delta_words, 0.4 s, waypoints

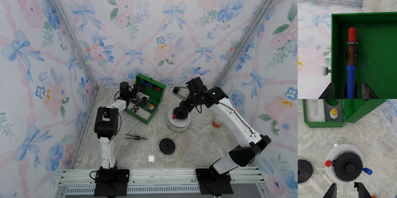R 210 608 436, -23 87 44, 61 -23 76, 32. L -18 694 644, 82 13 56, -7 99 -13, 42. Camera 902, 1 79 61, 100 -1 0

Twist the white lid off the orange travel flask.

R right 144 down 44 near 10 tipnear 1 cw 12 tipleft 8 open 1 L open 1
